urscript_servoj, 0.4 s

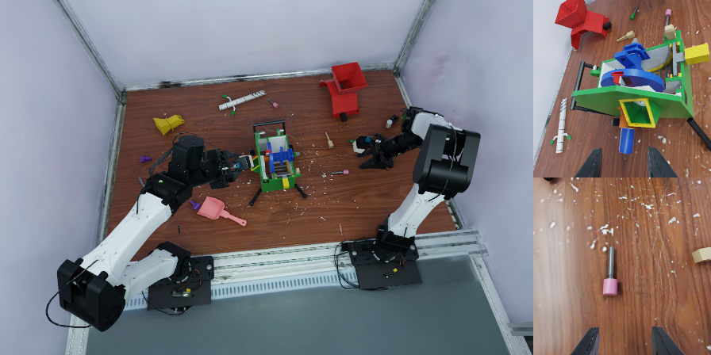R joints -20 101 62 -60 -39 -110, 285 -297 63, 10 63 -77, 99 -8 6, 37. L joints -31 55 43 -24 19 55, 234 101 204, 49 -68 -54, -82 -15 -55, 32. Camera -199 45 936, 46 -2 -89, -9 -100 -2
servoj([-0.3554, 1.7578, 1.0735, -1.0408, -0.6792, -1.9197]) # right
rq_move(148) # right
servoj([-0.5346, 0.9597, 0.7449, -0.4105, 0.3387, 0.9566]) # left
rq_move(162) # left

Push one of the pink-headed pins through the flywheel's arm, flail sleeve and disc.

servoj([-0.3249, 1.7723, 1.0235, -1.0029, -0.6494, -1.8679]) # right
rq_move(147) # right
servoj([-0.5346, 0.9597, 0.7449, -0.4105, 0.3387, 0.9582]) # left
